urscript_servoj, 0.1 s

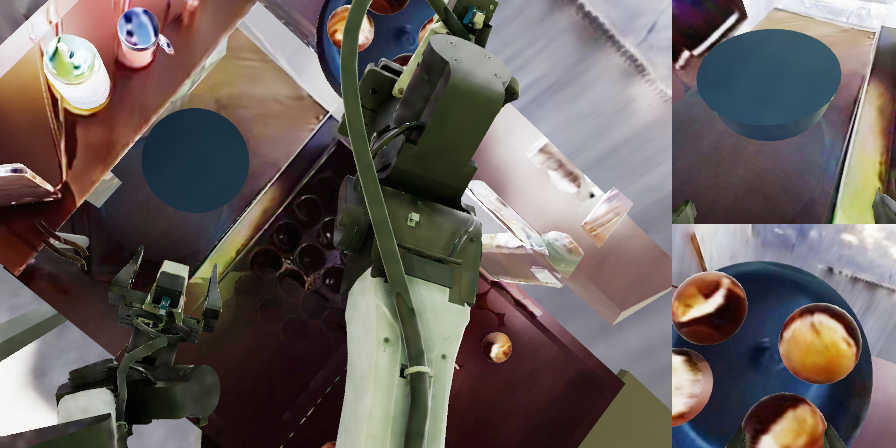R joints 1 120 92 -23 3 3, 550 -230 374, 64 -4 -77, -6 -100 1, 35. L joints -63 168 71 45 -54 -45, 311 -77 60, 89 5 -45, 5 -100 -1, 92. Camera 362 -105 962, 7 -17 -98, 31 -93 19
servoj([0.0147, 2.0893, 1.6056, -0.4050, 0.0607, 0.0575]) # right
rq_move(159) # right
servoj([-1.1011, 2.9399, 1.2389, 0.7878, -0.9511, -0.7898]) # left
rq_move(0) # left

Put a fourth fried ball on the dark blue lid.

servoj([0.0119, 2.0921, 1.5917, -0.3953, 0.0570, 0.0536]) # right
rq_move(189) # right
